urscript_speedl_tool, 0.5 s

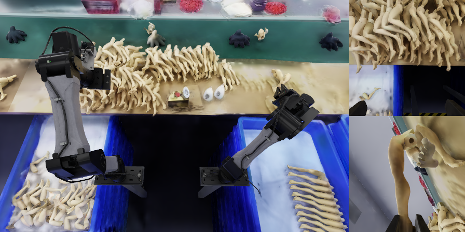R 535 782 572, 11 21 97, -48 87 -13, 20. L -281 566 436, -1 88 48, 100 1 0, 92. Camera 884, 0 89 46, 100 -1 0

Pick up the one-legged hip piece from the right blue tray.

speedl(in_tool([-0.010, -0.033, -0.003, 0.00, 0.00, 0.00]), a=5) # right
rq_move(255) # right
speedl(in_tool([0.013, 0.009, 0.005, -0.09, -0.01, -0.05]), a=5) # left
rq_move(114) # left
